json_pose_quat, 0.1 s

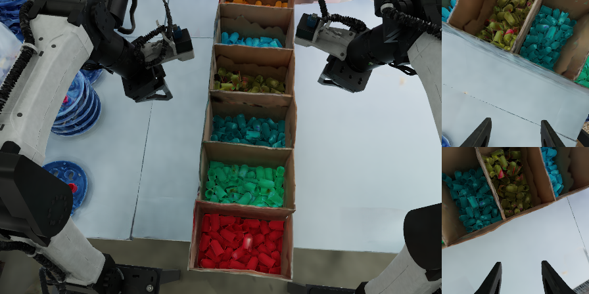R 428 -152 273, 29 32 -90, 92 -35 17, 44. L 390 170 245, 14 -39 -91, -92 -39 2, 52. Camera 60 -3 784, 35 7 -93, 10 -99 -4
{"right": {"position": [0.428, -0.152, 0.273], "rotation": [0.046, -0.791, -0.570, -0.217], "gripper": 0.044}, "left": {"position": [0.390, 0.170, 0.245], "rotation": [0.126, 0.816, -0.538, 0.171], "gripper": 0.052}}

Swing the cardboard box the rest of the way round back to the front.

{"right": {"position": [0.369, -0.197, 0.258], "rotation": [0.136, -0.827, -0.508, -0.198], "gripper": 0.047}, "left": {"position": [0.415, 0.105, 0.221], "rotation": [0.155, 0.746, -0.625, 0.170], "gripper": 0.047}}
